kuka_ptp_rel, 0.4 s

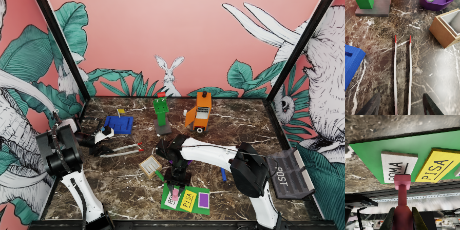R joints 56 121 94 -74 -26 68, 131 40 80, -47 10 -88, -25 -97 2, 24. L joints 28 120 81 -65 46 107, 353 352 70, 17 -71 -68, -97 -26 3, 59. Camera -129 65 887, 64 -1 -77, 0 -100 2

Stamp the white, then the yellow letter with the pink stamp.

R: PTP_REL {A1 -0.03, A2 0.39, A3 -2.58, A4 2.42, A5 0.03, A6 0.19}
R: GRIP(11.7)
L: GRIP(59.9)
